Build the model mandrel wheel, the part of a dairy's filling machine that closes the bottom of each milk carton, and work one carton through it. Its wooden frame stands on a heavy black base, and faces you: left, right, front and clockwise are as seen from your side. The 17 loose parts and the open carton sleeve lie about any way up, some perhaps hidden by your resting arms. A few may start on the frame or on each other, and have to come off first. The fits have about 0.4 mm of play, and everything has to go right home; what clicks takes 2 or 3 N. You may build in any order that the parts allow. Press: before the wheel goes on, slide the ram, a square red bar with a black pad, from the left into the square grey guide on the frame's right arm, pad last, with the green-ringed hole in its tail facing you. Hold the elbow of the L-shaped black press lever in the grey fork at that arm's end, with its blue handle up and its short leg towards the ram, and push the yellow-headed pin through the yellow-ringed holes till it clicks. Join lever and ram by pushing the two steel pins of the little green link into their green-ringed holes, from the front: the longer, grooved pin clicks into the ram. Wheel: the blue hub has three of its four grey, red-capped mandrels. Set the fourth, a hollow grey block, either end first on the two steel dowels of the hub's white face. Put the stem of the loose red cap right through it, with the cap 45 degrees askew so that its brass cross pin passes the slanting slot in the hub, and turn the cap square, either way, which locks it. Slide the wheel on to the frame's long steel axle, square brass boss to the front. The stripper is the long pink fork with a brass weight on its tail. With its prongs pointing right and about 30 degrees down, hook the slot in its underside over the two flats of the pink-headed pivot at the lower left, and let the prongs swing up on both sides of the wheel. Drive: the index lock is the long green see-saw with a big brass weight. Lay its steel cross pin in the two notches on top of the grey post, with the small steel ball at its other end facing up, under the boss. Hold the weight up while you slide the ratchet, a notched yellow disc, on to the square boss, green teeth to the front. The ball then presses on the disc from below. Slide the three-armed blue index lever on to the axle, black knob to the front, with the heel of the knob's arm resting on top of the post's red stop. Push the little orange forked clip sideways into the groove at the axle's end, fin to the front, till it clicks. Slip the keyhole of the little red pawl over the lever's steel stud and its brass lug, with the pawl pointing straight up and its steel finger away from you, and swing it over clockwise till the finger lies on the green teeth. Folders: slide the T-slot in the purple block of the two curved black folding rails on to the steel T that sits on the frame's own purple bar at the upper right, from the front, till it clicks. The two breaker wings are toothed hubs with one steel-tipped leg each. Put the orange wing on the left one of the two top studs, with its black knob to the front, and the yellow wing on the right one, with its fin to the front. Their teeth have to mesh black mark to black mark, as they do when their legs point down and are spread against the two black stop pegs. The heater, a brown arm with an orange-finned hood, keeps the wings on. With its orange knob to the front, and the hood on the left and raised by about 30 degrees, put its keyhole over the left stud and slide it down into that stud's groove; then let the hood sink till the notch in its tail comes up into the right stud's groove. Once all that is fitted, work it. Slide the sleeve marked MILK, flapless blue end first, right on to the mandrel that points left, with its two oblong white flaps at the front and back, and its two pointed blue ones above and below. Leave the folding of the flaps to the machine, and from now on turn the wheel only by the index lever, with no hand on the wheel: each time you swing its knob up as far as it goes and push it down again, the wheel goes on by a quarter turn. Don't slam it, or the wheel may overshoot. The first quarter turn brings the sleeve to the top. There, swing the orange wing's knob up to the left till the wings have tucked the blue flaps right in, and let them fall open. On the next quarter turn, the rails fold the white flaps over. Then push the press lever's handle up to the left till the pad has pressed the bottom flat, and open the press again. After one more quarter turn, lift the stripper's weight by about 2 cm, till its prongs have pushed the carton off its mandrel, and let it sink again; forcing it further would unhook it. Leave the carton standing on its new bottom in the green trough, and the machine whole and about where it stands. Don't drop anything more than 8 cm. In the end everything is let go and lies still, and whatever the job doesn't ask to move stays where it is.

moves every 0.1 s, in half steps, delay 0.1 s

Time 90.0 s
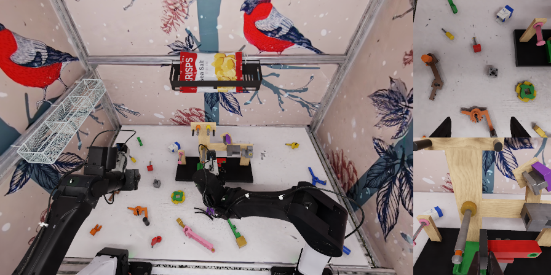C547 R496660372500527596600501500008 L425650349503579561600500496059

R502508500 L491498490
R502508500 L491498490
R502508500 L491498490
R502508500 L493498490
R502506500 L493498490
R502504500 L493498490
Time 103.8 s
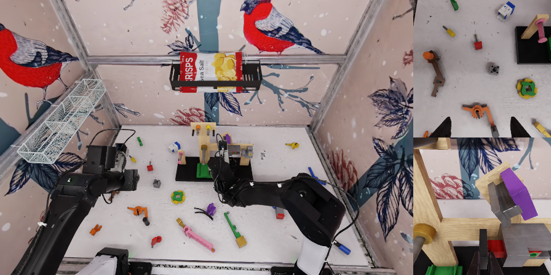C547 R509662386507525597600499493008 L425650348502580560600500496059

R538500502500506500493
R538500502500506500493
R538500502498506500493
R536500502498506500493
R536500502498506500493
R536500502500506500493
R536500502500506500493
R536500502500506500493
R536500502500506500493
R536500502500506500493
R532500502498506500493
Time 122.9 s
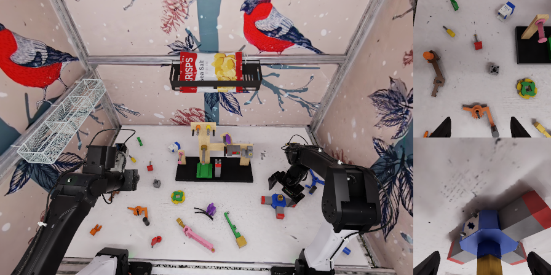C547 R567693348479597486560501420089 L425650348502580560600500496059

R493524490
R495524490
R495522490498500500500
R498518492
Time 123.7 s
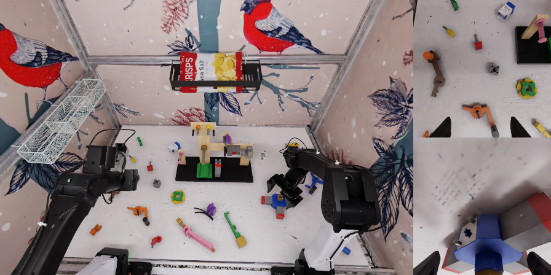C547 R566696347478597485560502420089 L425650348502580560600500496059

R500510492
R500510492
R500510492
R500510492
R500510492
R500510494
R500506498
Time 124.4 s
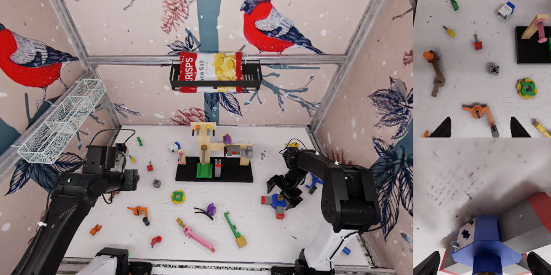C547 R566697347478596485560501420089 L425650348502580560600500496059

hold
R500502500500500500463
R500502498498498500463
R500502498498498500479
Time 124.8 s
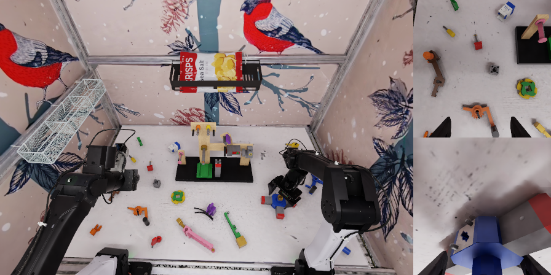C547 R566697347478596485560501420069 L425650348502580560600500496059

R500502500500500500489
R500502500500500500489
R500502500500500500489
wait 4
R500492494496500500490
R499482490
R500462496499496490490
R498442502505494482490
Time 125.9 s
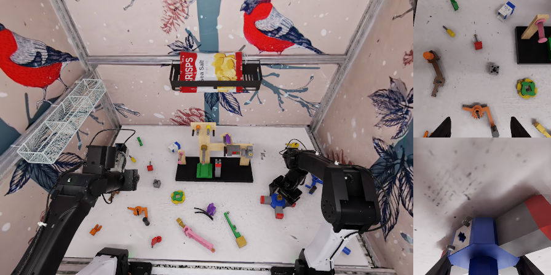C547 R566697346478596484560501420064 L425650348502580560600500496059

R473420517524482463490
R454400532543474448490
R424380534567470442490
R410370535581470446490
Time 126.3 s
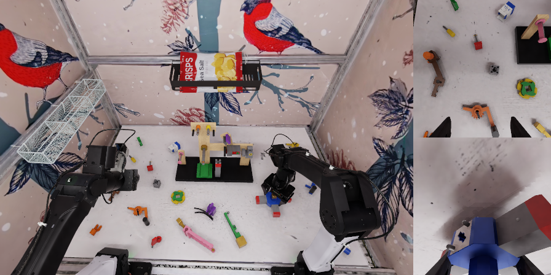C547 R557690346496600491571497430064 L425650348502580560600500496059

R409362527592478459490
R411360519597484473490
R419368514592490489490
R421374516588494501490
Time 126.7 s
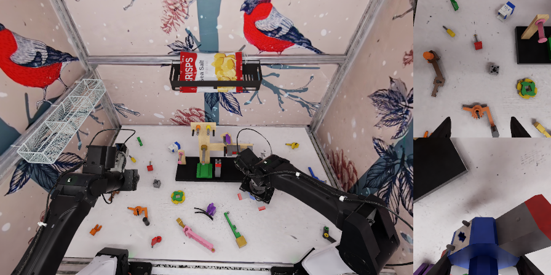C547 R537674345510595530586506450064 L425650348502580560600500496059

R432400534577500510490
R437420549569502514490
R447440561559506515490
R449448567553506515490
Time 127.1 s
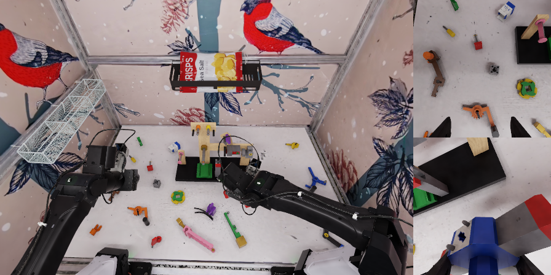C547 R524666344504583555590520462064 L425650348502580560600500496059

R450452569549508515490
R445454565547506518490
R443452561549506519490
R441446561551504521490
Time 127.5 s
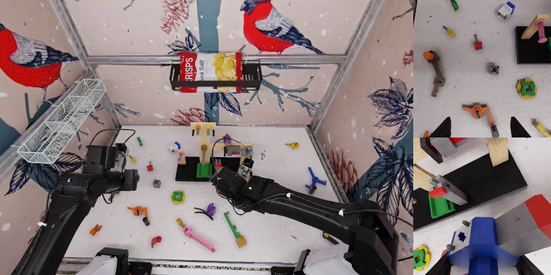C547 R516667350500575566590529466064 L425650348502580560600500496059

R435444560553504523490
R431440560555506523490
R431438554555506525490
R433436550556508527490
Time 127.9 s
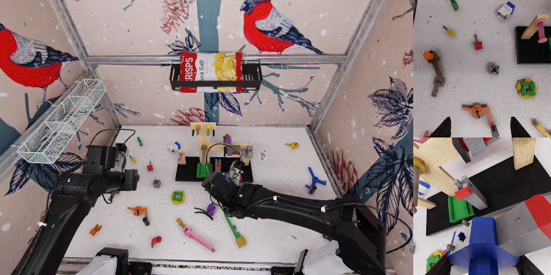C547 R506669354494565575588538473064 L425650348502580560600500496059

R440432543556510529490
R444430539554510531490
R452430531550512531490
R459428526548512532490
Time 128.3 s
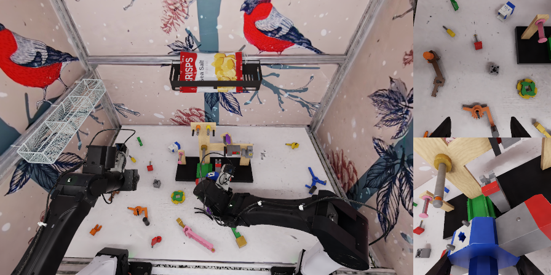C547 R497671356489553584586547482064 L425650348502580560600500496059

R467428522544514532490
R473428519542514532490
R477428517540514532490
R481428513538514532490
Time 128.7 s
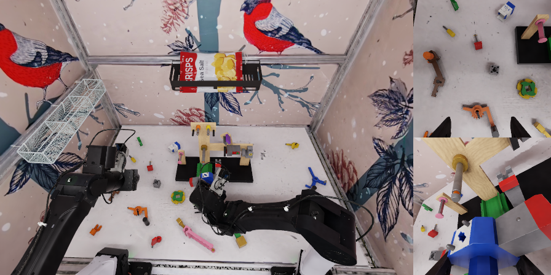C547 R491671356485542590582555488064 L425650348502580560600500496059

R482430509536514532490
R482432507536514532490
R489438519532514530490
R496442530527514527490
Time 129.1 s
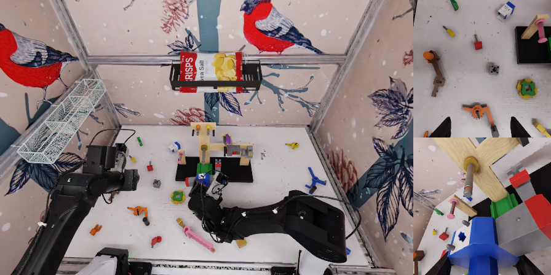C547 R488671355483532593578562493064 L425650348502580560600500496059

R504440540523514523490
R508438542521514521490
R512438537519514519490
R508438530517512519490
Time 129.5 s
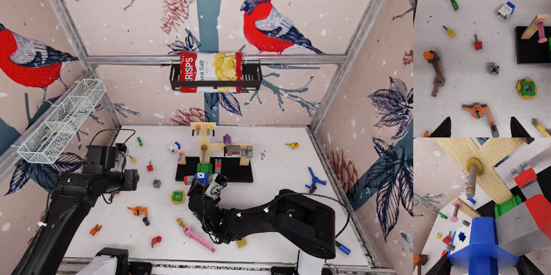C547 R487672358483528595577564495064 L425650348502580560600500496059

R503440522515510517490
R503440518515510517490
R503440518515510517490
R503440518515510517490
R503442518515510517490
R503442518515510517490
R503440518515510517490
R503442518515510517490
R503442518515510517490
R503442518515510517490
R503442518515510517490
R503442518515510515490
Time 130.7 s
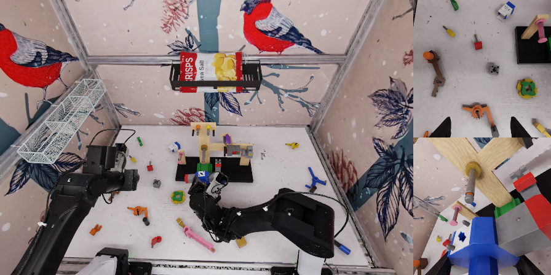C547 R487671358484526595576565495064 L425650348502580560600500496059

R503446518513508515490
R503448516513508515490
R501448516511508515490
R501450516511508515490
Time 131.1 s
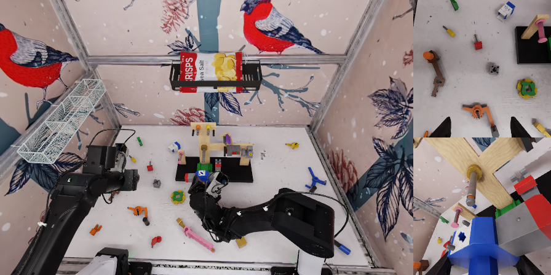C547 R487670359484525595575565495064 L425650348502580560600500496059

R501450514511508513490
R501450514511508513490
R501450514511508513490
R501450514511508513490
R501450514511508513490
R501454514511506513490
R501462510509504512490
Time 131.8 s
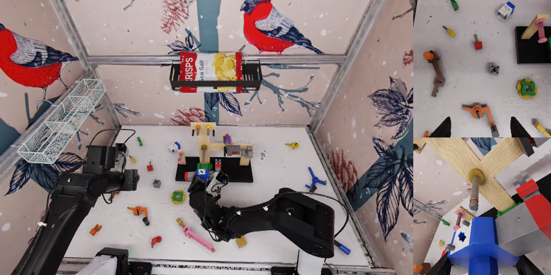C547 R487668360485523596574567495064 L425650348502580560600500496060

R502472506506502508490
R500478502504500506490
R498480502504500506490
R500482502502500506490
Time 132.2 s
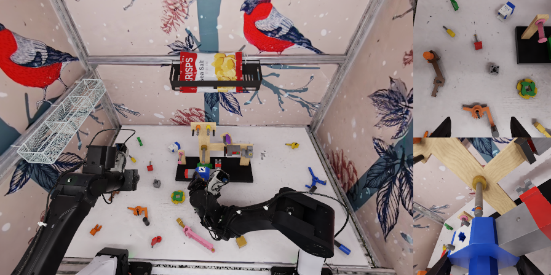C547 R487666361486521597573568495064 L425650348502580560600500496060

R500482502502500506490
R500484500
R498484500
R498484500
R498484500
R498484500
R498484500
R498484500
R498484500
R498486500
R500488500
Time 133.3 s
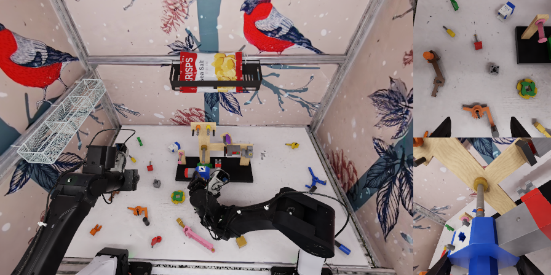C547 R487666361486521597572569496064 L425650348502580560600500496060

R500490500
R500492500
R500494500
R500496500
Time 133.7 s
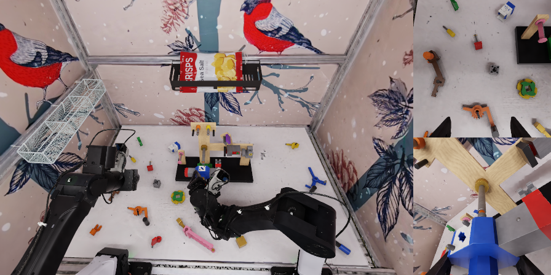C547 R487665361486520597572569496064 L425650348502580560600500496060

R500496500
R500494500
R500496500
R500496500
R500496500
R500496500
R500496500
R500496500
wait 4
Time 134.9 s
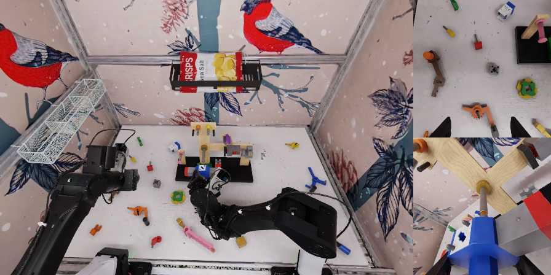C547 R487664361486519597571570496064 L425650348502580560600500496060

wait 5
R498502502
R496500506502496502490
R499500512
R499502516
R499506512
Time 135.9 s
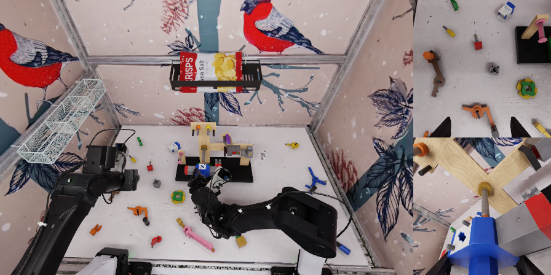C547 R488663362485518597569572497064 L425650348502580560600500496060

R497510510
R495512510500496494490
R495512510500498494490
R495512510500498494490
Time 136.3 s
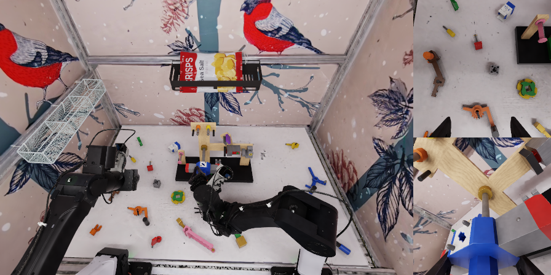C547 R488662364485518597568573497064 L425650348502580560600500496060

R492514506500498492490
R490514505500498492490
R490514505500498494490
R490514505500498494490
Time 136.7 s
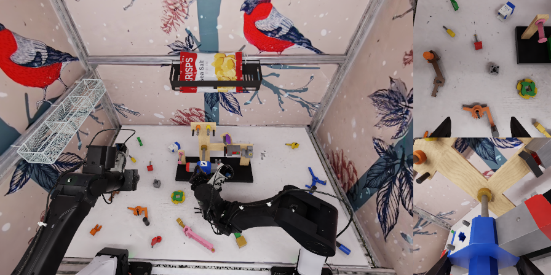C547 R489662365485518597568573497064 L425650348502580560600500496060

R490514505500498494490
R490514503500498492490
R490516503500498492490
R490516503500498492490
R490516503500498494490
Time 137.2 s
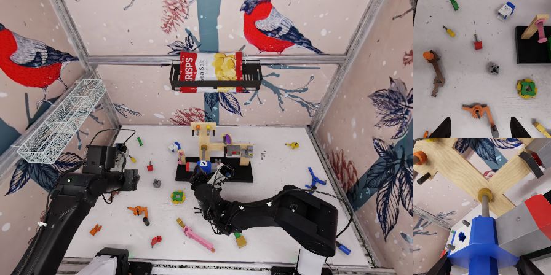C547 R489662365485517597568573497064 L425650348502580560600500496060

R490516503498498494490
R490518503498498492490
R490518503498498492490
R490518503498498492490
R490518503498498492490
R490518503498498492490
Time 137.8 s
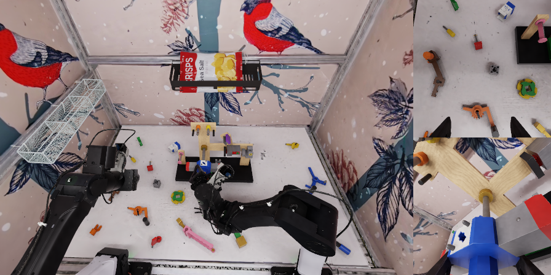C547 R489662365485517597568574498064 L425650348502580560600500496060

R492518502498498492490
R496518500498498492490
R498512500
R500508500
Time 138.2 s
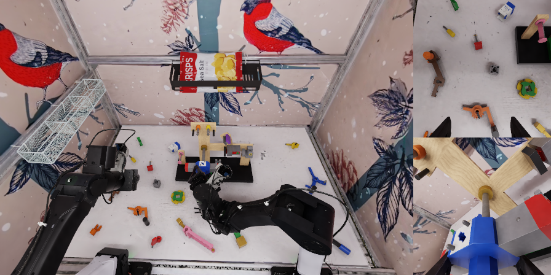C547 R488663365485518597569572498064 L425650348502580560600500496060

R500508500
R500506500
R500506500
R500506500
R500508500
R500508500
R500506500
R500506500
R502504500
R500504500
R500504500
R500504500
R500504500
R500504500
R500504500
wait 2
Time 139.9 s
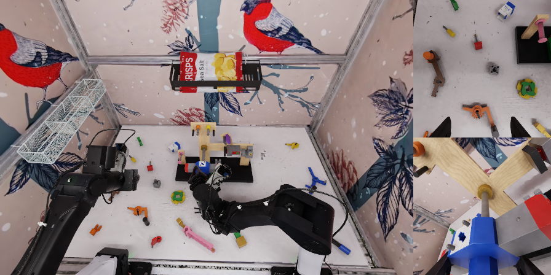C547 R488664365485518597570571498064 L425650348502580560600500496060

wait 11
R500502502
R500500504
R500502506
R500500504
hold
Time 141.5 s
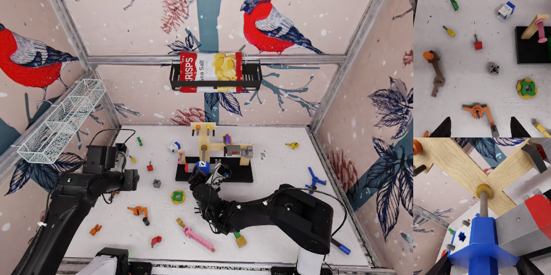C547 R488664366485519597570571497064 L425650348502580560600500496060

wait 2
R500498502
hold
R500498504
R500498504
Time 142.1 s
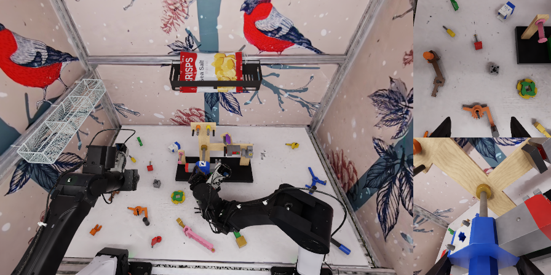C547 R488664366485519597571571497064 L425650348502580560600500496060

R500498506
R500498506
R500498508
R498498508
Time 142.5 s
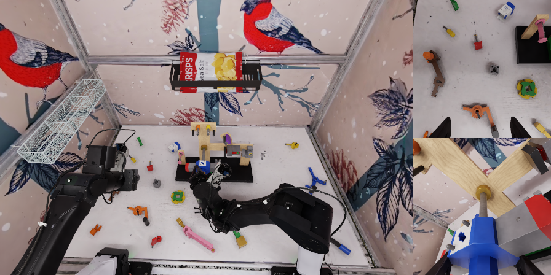C547 R488664367485519597571571497064 L425650348502580560600500496060

R499498510
R499498512
R499500510
R498500506
